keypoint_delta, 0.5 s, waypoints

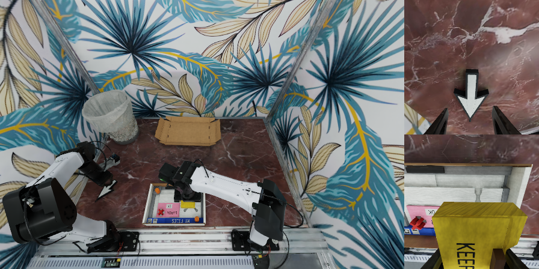R -51 673 186, -3 100 1, 100 3 0, 60. L -472 731 282, 0 100 -1, 87 0 -49, 51. Camera 798, 1 78 62, 100 -1 0

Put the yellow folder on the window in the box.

R497526500515502498502496497 L500500500504500497496500502
